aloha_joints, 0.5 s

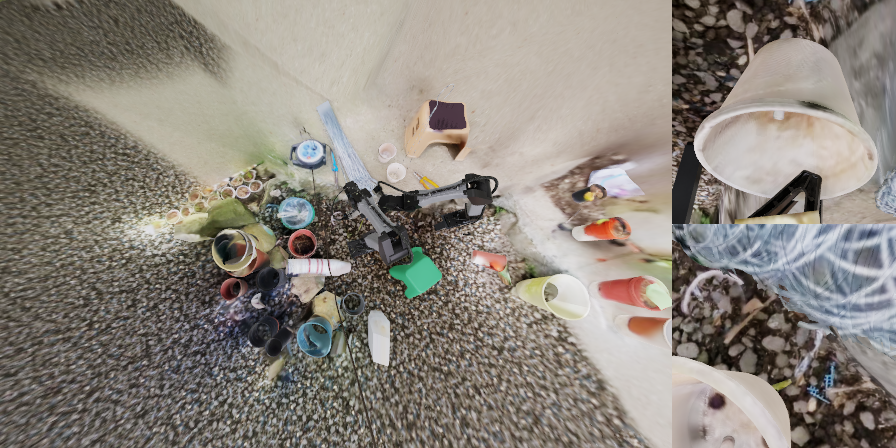R joints 72 118 75 -18 16 45, 196 162 293, 41 34 -85, 42 -89 -16, 6. L joints 10 68 42 -65 24 -88, 171 233 356, 4 -41 -91, 99 13 -1, 33. Camera -78 473 1327, 22 -6 -97, -28 -96 0
[0.168, 1.194, 0.730, -1.138, 0.425, -1.529, 0.35, 1.249, 2.065, 1.307, -0.316, 0.281, 0.782, 0.06]

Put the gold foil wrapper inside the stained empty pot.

[-0.023, 1.293, 0.546, -0.812, 0.381, -1.700, 0.29, 1.249, 2.065, 1.307, -0.316, 0.281, 0.782, 0.00]
